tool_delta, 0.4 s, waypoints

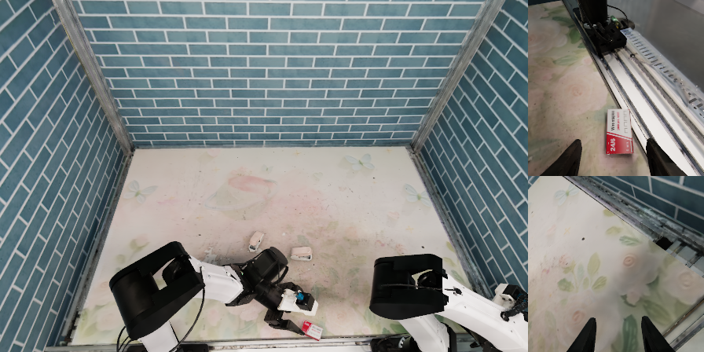R 512 780 242, 22 68 70, 75 35 -57, 41. L 116 833 223, 77 53 -35, -41 0 -91, 60. Camera 880, 1 77 64, 100 -2 0

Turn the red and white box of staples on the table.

R500501500500500500499 L476506527500500499501
